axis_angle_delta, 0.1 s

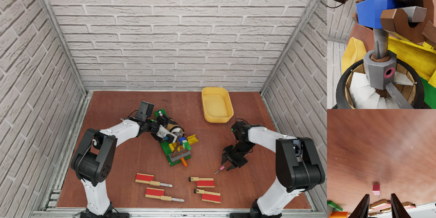R 233 -232 32, -18 29 -94, -84 -55 -1, 34. L 369 25 128, 18 -82 -55, -57 37 -74, 71. Camera -131 70 901, 63 0 -77, 0 -100 0

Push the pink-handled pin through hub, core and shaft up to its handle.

right position: 0.5 0.4 -0.9; rotation: 0.32 -0.87 0.38 1.6; gripper: 3.2
left gripper: 2.9
